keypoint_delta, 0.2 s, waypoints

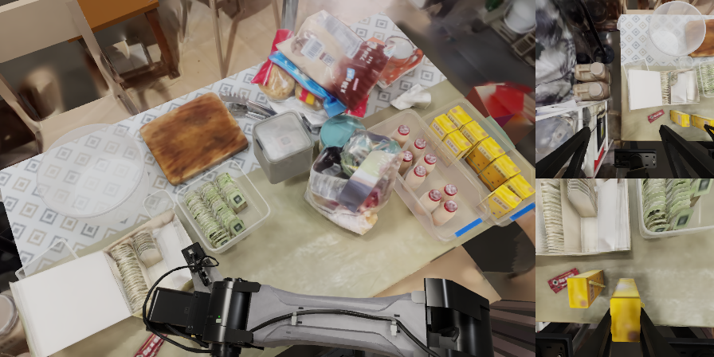R -85 714 98, -17 95 26, 87 1 50, 30. L -402 522 11, -23 88 41, 87 1 49, 92. Camera 828, 0 90 44, 100 0 0

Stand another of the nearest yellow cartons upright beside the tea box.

R486517500496494514477497503
